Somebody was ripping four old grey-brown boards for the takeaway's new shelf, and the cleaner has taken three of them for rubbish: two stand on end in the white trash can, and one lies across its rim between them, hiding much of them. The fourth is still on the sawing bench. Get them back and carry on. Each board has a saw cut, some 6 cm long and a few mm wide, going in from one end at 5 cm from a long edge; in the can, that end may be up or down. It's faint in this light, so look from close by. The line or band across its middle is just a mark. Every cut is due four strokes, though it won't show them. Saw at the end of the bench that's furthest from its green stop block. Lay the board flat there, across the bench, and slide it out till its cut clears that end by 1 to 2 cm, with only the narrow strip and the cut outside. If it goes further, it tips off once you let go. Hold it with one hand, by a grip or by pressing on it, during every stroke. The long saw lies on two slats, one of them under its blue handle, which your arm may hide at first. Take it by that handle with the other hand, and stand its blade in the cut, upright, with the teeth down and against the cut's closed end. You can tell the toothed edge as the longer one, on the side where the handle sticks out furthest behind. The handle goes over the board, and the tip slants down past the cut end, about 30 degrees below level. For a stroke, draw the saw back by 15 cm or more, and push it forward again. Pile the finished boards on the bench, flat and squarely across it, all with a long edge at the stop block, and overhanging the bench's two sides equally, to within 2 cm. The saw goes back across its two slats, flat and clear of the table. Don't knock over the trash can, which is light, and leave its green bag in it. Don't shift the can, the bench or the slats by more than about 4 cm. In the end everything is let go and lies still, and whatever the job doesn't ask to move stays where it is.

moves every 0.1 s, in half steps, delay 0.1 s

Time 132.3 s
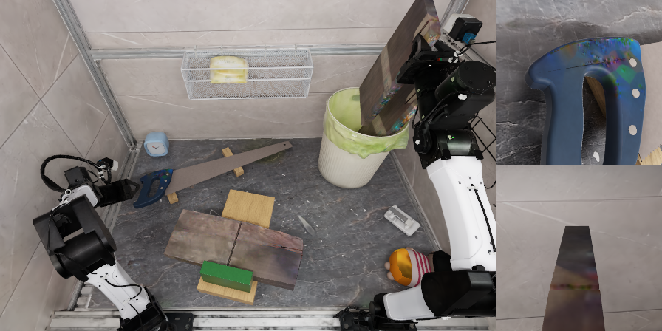C550 R590567391508465593600502493019 L394695382528567569592460502044

R501360384552504489490
R500380395547504490490
R500382398547506490490
R499380397547506490490
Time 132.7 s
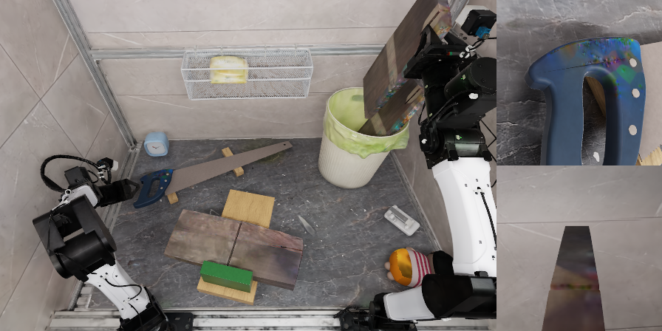C550 R591563388507462592600502493019 L394695382528567569592460502044

R499380397547506490490
R499382399547504490490
R499392409544504493490
R499416433537504494490
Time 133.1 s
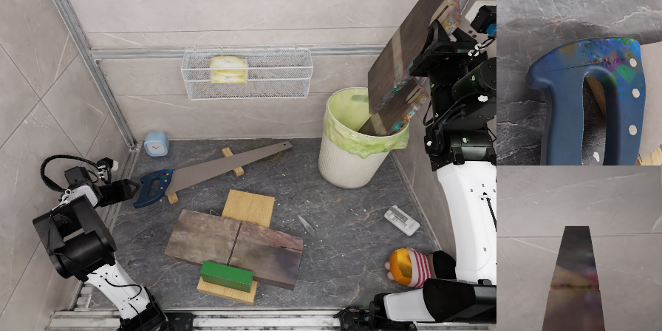C550 R591556382507456589600501492019 L394695382528567569592460502044

R499446463529502496490
R500478494516502499490
R501500513
R500512521
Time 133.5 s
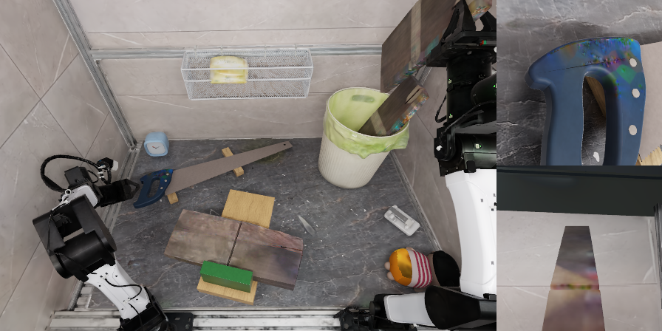C550 R590546373507442581600499491019 L394695382528567569592460502044

R500516524
R500516521
R502514514
R501510507
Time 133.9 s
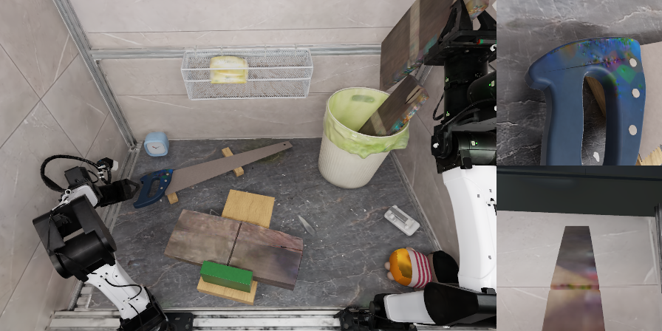C550 R591546375507442581600499491019 L394695382528567569592460502044

R501506501
hold
hold
hold
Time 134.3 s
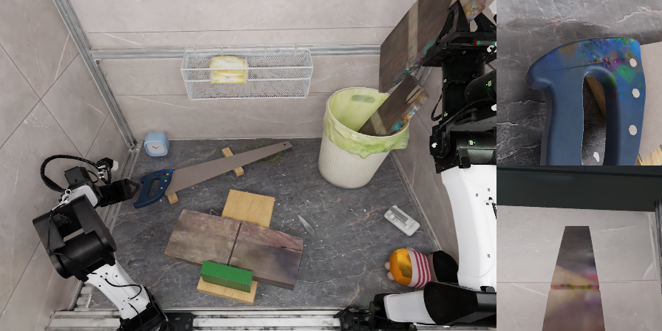C550 R591548376508443582600500491019 L394695382528567569592460502044

R500498497
hold
R499498496
hold
R465496491501492480490 L530482495497502484536
R431496486502486460490 L563464489492504467536
R384500469505474437490 L601424490490506450519
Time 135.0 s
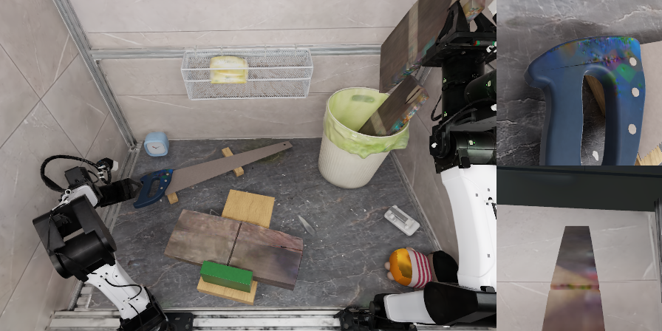C550 R590548376506443582600497491019 L394696382529567568591458503070

R348500453509464420490 L631380496495510440500
R335508436515460412490 L641344505502512439500
R334518426521460409490 L641334505503512438500
R344540425525462411490 L640342501501512435500
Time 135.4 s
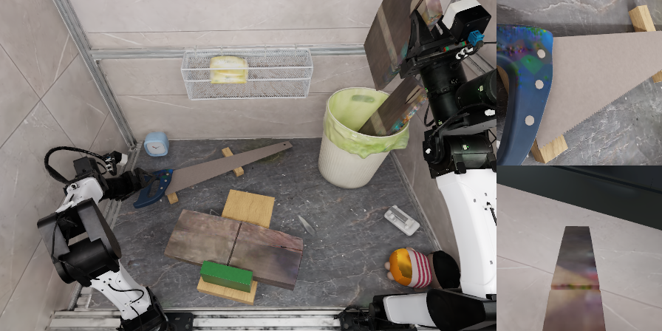C550 R569549372472445579593465508019 L412682382548561564578437502080

R354558432528462411490 L640350498498514435500
R365578439529462412490 L638350495495516435500
R371592443532462415490 L635342495495518437500
R381608442536460417490 L634336493494522439500
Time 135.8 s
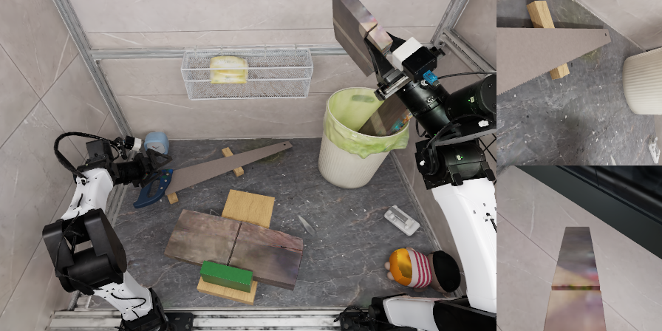C550 R547555361436454561569430520019 L432663383567545559557418499080

R389618439541458420490 L632332492494524439500
R402628438547454426490 L630330489493528442500
R411634437552450432490 L627328486490530444500
R424642442554446441490 L624324483492532449500
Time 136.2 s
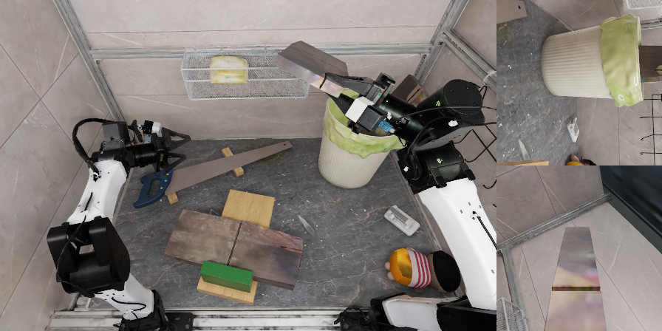C550 R530573353410475536535409522019 L453643384583528549532405500080

R435648451555442448490 L622322480491534451500
R449648473549446459490 L613336479491536457500
R459650493540452470490 L605348479491536463500
R474626510524468479490 L579392489493528474500
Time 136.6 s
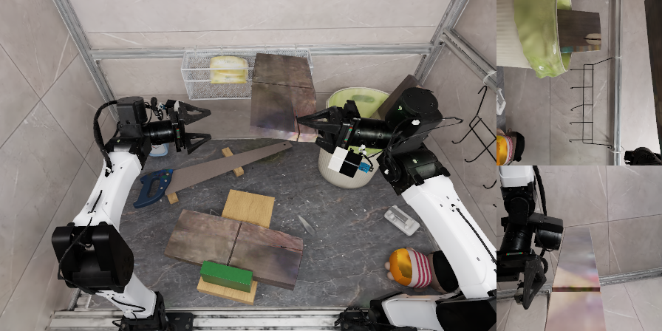C550 R521593346400493506508401508019 L473619382594509533509400501080

R482598516512480487490 L556432493497520484500
R491554508510488493490 L527464497499512490500
R494528500513492496490 L511476498502506496500
R497514494511494498490 L506482497506504497500
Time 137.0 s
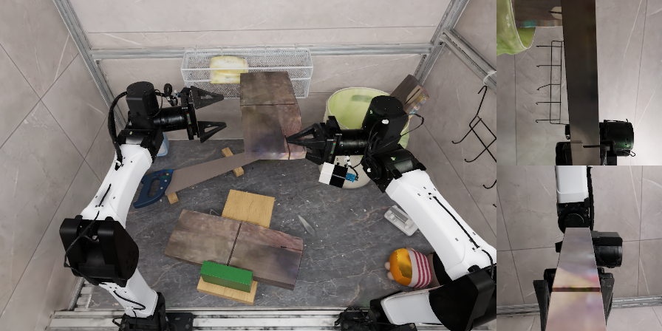C550 R518606349400499497501400507019 L481610382597502524501400505080

R499510496511494498490 L504484496507504499500
R497510497509494498490 L506486497507504499500
R497510497509496498490 L506486497507504499500
R497510497507496499490 L504488499506504500500
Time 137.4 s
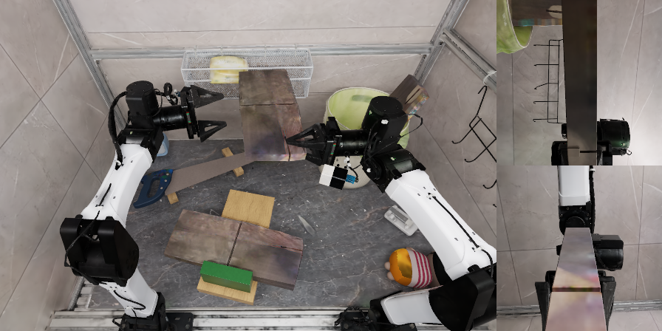C550 R518607348400499495500400504019 L481609382597501524500400505080

R497506500504498499490 L503492497
L501496499
hold
hold
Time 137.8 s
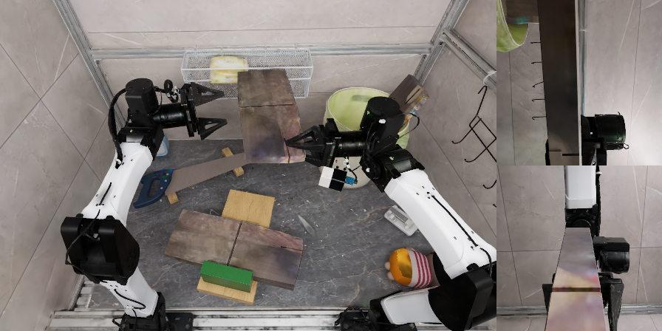C550 R518608349400500495500400502019 L482607381598501522500400503080

R500496497
R500494497
R501494499
R501494499
